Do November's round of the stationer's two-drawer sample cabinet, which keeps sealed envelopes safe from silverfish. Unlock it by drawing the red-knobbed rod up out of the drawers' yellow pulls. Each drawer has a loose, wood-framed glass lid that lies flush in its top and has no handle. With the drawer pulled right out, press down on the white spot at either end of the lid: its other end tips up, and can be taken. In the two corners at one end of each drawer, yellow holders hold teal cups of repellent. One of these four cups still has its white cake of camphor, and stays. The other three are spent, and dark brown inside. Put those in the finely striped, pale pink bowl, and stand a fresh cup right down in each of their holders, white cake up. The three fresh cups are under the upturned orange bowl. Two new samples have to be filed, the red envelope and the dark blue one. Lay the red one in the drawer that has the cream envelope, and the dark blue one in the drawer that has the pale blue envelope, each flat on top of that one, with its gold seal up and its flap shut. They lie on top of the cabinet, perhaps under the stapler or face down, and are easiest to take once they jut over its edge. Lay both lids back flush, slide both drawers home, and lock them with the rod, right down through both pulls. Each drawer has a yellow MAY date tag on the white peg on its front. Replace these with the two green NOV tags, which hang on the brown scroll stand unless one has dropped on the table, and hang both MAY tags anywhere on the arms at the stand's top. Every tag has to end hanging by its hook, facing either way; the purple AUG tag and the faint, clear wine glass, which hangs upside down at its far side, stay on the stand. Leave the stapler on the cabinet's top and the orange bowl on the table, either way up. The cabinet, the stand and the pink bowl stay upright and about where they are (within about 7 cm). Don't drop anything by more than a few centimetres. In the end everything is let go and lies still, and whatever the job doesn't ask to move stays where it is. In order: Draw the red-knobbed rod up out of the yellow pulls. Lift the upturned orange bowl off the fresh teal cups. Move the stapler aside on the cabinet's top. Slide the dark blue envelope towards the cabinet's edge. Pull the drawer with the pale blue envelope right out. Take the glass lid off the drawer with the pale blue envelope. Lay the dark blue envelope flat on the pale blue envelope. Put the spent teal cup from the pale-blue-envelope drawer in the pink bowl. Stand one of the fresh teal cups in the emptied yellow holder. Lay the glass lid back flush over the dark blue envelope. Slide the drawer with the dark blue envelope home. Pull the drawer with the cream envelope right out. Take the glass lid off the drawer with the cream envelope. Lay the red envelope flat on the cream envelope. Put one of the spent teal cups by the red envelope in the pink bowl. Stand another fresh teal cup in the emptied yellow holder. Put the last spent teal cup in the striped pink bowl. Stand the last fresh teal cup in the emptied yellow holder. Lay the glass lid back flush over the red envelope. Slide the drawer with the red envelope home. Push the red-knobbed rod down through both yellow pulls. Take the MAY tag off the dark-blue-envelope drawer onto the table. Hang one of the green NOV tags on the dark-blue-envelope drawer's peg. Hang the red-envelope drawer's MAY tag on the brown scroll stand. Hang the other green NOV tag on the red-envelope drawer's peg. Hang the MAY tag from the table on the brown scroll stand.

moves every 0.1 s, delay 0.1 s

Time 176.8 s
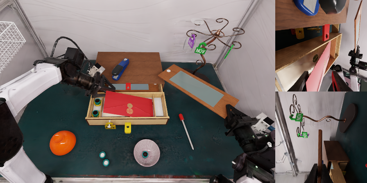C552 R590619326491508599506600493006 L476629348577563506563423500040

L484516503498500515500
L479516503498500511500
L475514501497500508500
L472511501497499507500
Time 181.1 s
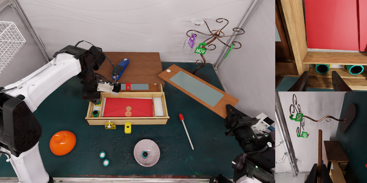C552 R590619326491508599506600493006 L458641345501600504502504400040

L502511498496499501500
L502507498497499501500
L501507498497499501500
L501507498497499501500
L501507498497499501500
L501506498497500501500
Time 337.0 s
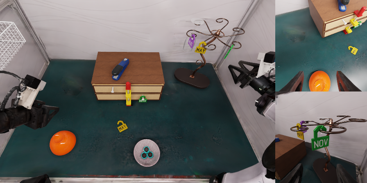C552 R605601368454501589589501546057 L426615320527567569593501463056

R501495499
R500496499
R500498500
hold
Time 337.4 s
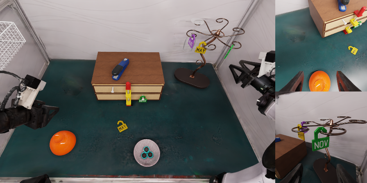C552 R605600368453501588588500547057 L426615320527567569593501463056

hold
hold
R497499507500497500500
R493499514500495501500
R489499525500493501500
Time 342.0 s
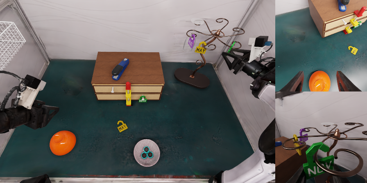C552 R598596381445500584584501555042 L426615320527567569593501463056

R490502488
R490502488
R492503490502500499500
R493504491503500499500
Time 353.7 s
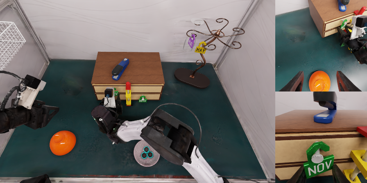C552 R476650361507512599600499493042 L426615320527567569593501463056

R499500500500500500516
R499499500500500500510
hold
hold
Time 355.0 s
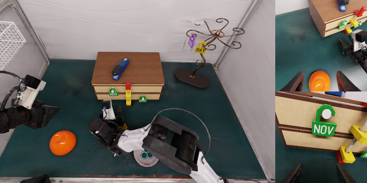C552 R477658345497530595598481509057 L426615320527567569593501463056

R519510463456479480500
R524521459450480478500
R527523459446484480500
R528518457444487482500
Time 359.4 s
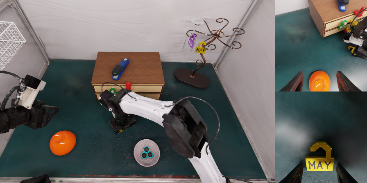C552 R488673324500600500585500552057 L426615320527567569593501463056

R501502500
R501502499500500500495
R501502499500500500495
R501502499500500500491
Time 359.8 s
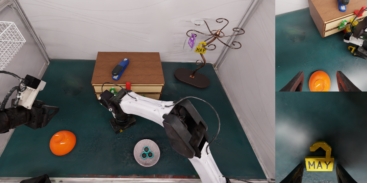C552 R489673324500600501585500552053 L426615320527567569593501463056

R500502499499500499491
R500502499499500499491
R500502499499500499491
R500502499499500499491
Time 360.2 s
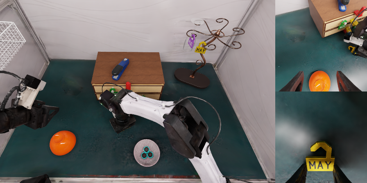C552 R489673324500600501585500552044 L426615320527567569593501463056

R500501499499500499495
R500501499499500499495
R500493499500501500495
R499485500500501500506
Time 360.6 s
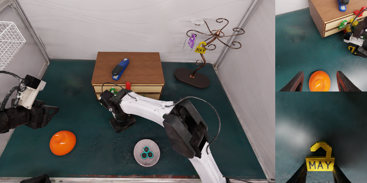C552 R489673324500600501585500552043 L426615320527567569593501463056

R496473506505503506500
R493460511509505512500
R516445509517510519500
R539428507524515526500
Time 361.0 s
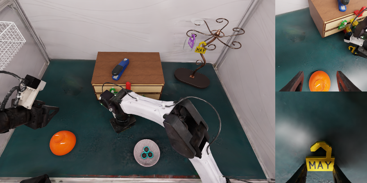C552 R490672323498600502586501550043 L426615320527567569593501463056

R557417512531518529500
R557414525537519532500
R555424535540517529500
R559434536539516525500
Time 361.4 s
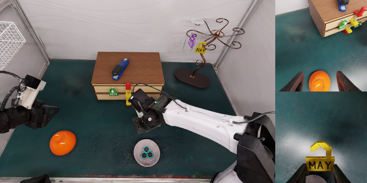C552 R515653321478594527593511535043 L426615320527567569593501463056

R561437539540515520500
R562436541541514517500
R563433544543513514500
R566433545544513511500
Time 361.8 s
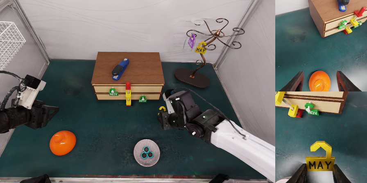C552 R539643329475577559596516521043 L426615320527567569593501463056

R567431545544512508500
R566429545545511505500
R566426545546511501500
R567423544548511498500
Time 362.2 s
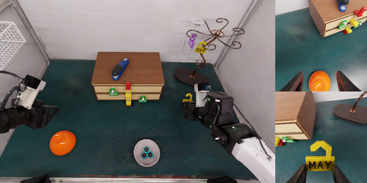C552 R565633341487554583599516505043 L426615320527567569593501463056

R568421543548512494500
R568420542548513491500
R567421541546514487500
R566419539546515485500
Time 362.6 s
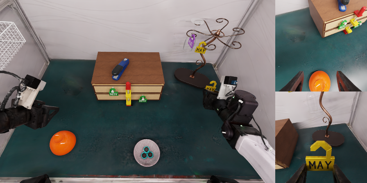C552 R590625355505528596599511491043 L426615320527567569593501463056

R562422539543515483500
R560420540541515483500
R548419540537513484500
R538423537532510486500
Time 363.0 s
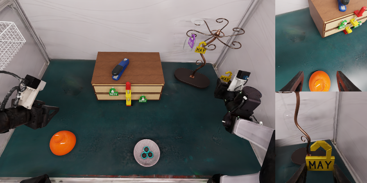C552 R609622370520508598598504479043 L426615320527567569593501463056

R525430534526507489500
R519438533521505491500
R514446525517504493500
R510453518515503495500
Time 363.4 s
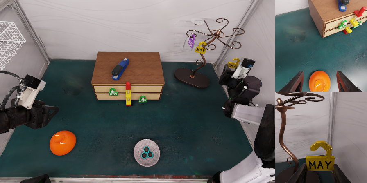C552 R616615383524495597597501476043 L426615320527567569593501463056

R505458506513503496500
R503460500512503496500
R502460496512503496500
R502460496512502496500
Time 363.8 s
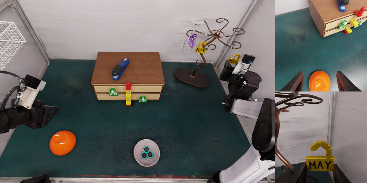C552 R617614386525494597597501475043 L426615320527567569593501463056

R502459496512502496500
R501459496512502496500
R501463496511502496500
R500470495509502497500
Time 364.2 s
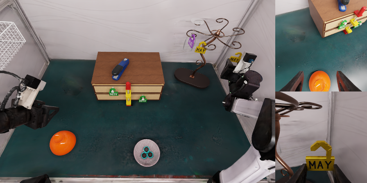C552 R618610386526489596597500474043 L426615320527567569593501463056

R500478495506501498500
R499484496504500499500
R499491498
R499498499
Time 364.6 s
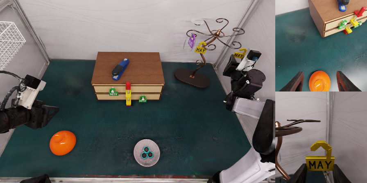C552 R618604385526482595596500473043 L426615320527567569593501463056

R500503500
R499504501
R499504501
R499504501
R500504501
R500504501
R499504501
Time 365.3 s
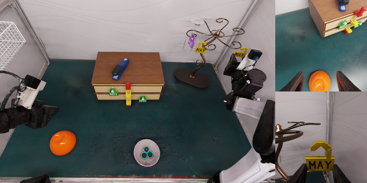C552 R618603385526482595596500473043 L426615320527567569593501463056

R499503500
R499502500
hold
hold
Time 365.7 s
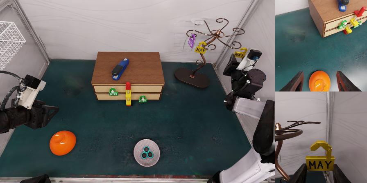C552 R618604385526483595596500473043 L426615320527567569593501463056

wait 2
R500499496499500500500
R499498493498500500500
R498490492
R497485493
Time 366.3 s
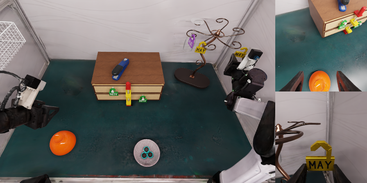C552 R618602383526483595596500473043 L426615320527567569593501463056

R498488496
R499490500499500500500
R500492502
R500490502
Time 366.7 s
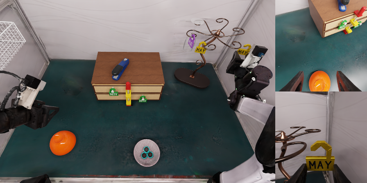C552 R617598382526483595596500473044 L426615320527567569593501463056

R501492501
R501492500
R501494501
R500496501
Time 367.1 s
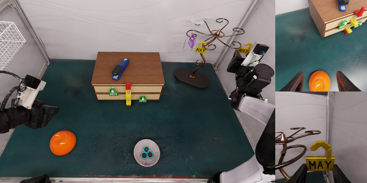C552 R617597382526484595596500473044 L426615320527567569593501463056

R500496501
R500495501
R500496501
R500497500
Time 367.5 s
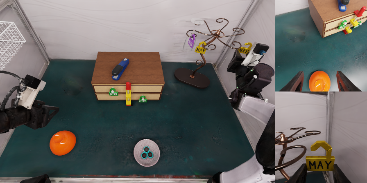C552 R617596382526484595596500473044 L426615320527567569593501463056

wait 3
R499500501
R497500502
R493500503
R490500503
R487500504
R486500504
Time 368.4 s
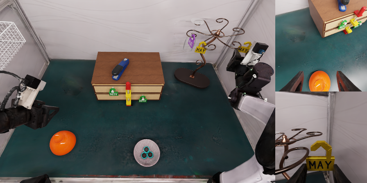C552 R615596383525483595597500474044 L426615320527567569593501463056

R488500504
R489500503
R493500502
R497500501
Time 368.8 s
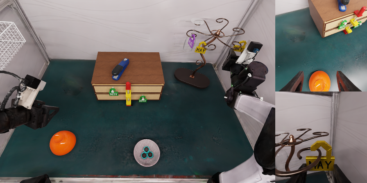C552 R611596384525483595597499475044 L426615320527567569593501463056

R500503500
R500505500501501500500
R500508501
R500512502
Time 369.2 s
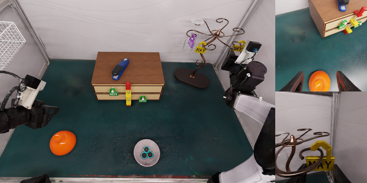C552 R611595384525483595597499474044 L426615320527567569593501463056

R500513502
R500513502
R500513502
R500513502
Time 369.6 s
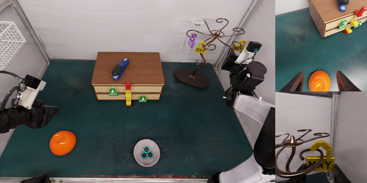C552 R611595384525482595597499474044 L426615320527567569593501463056

R500513502
R500513502
R500512502
R500508501
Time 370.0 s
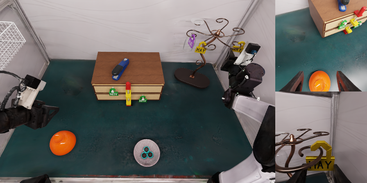C552 R611597385526482595596500474044 L426615320527567569593501463056

R499503500
R500501500
hold
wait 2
R500501500499500500514
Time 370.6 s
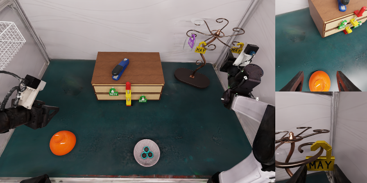C552 R611598385526482595596500474044 L426615320527567569593501463056

R500501500499500500514
R500501500499500500510
hold
hold
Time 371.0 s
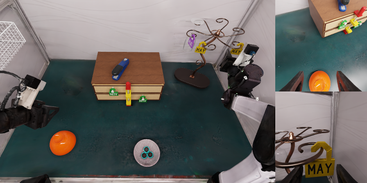C552 R611598385526482595596500474057 L426615320527567569593501463056

hold
R498501494
R496500488
R492511479496499500500
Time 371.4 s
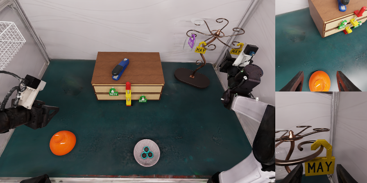C552 R611601384526485595596500474057 L426615320527567569593501463056

R489516472493498500500
R479524458483494498500
R470531449473490497500
R458527434466484495500
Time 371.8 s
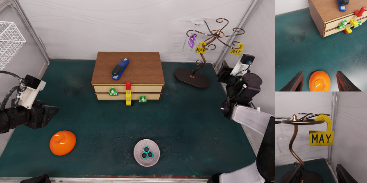C552 R606609372524500597597496476057 L426615320527567569593501463056

R450524426461478494500
R445529421457474496500
R443538419454471499500
R444539421454471502500
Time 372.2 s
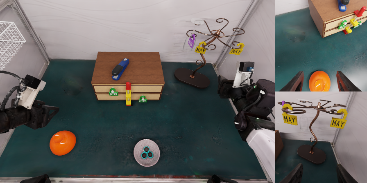C552 R594607352509523597599485495057 L426615320527567569593501463056

R445534421457471504500
R451528429464474506500
R457522436470477507500
R467517452478483507500
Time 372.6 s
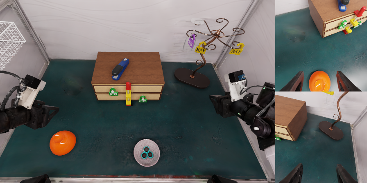C552 R578613330484559579596491527057 L426615320527567569593501463056

R476510465485487506500
R484503479492491505500
R489498488497494504500
R492494494499496503500
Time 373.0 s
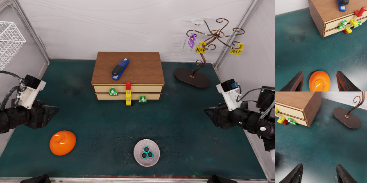C552 R574618322475568569593498536057 L426615320527567569593501463056

R493493496501497503500
R495492498501498502500
R495491499502498502500
R496492499502498502500
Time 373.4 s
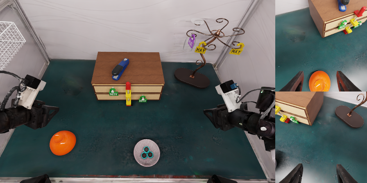C552 R573617322474568568593499537057 L426615320527567569593501463056

R497495499
R498498499
hold
hold
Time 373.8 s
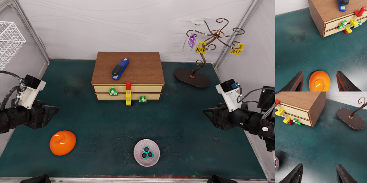C552 R572616322471567568592500539057 L426615320527567569593501463056

hold
hold
hold
hold
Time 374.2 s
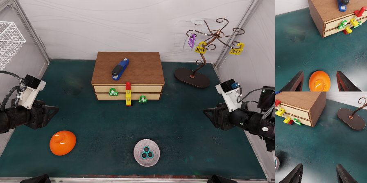C552 R572616321471567568592501539057 L426615320527567569593501463056

hold
hold
hold
hold
